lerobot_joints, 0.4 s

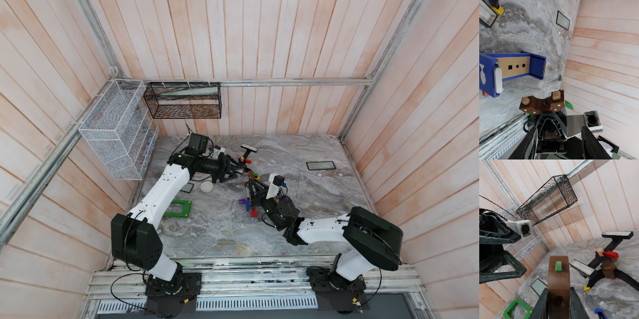R joints 55 91 31 65 25 28, 306 0 217, 87 49 8, 46 -73 -50, 20. L joints -18 90 82 -43 52 -54, 325 58 263, 12 -87 -48, 21 -45 87, 44. Camera -117 59 880, 63 -1 -78, -2 -100 0
{"right_j1.pos": 54.7, "right_j2.pos": 90.9, "right_j3.pos": 31.2, "right_j4.pos": 64.8, "right_j5.pos": 25.1, "right_j6.pos": 27.6, "right_grip.pos": 21, "left_j1.pos": -18.1, "left_j2.pos": 89.8, "left_j3.pos": 82.1, "left_j4.pos": -42.7, "left_j5.pos": 51.6, "left_j6.pos": -54.1, "left_grip.pos": 48}

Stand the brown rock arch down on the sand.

{"right_j1.pos": 54.7, "right_j2.pos": 90.9, "right_j3.pos": 31.1, "right_j4.pos": 65.6, "right_j5.pos": 25.3, "right_j6.pos": 27.7, "right_grip.pos": 7, "left_j1.pos": -16.0, "left_j2.pos": 89.6, "left_j3.pos": 84.7, "left_j4.pos": -47.9, "left_j5.pos": 52.8, "left_j6.pos": -50.8, "left_grip.pos": 48}
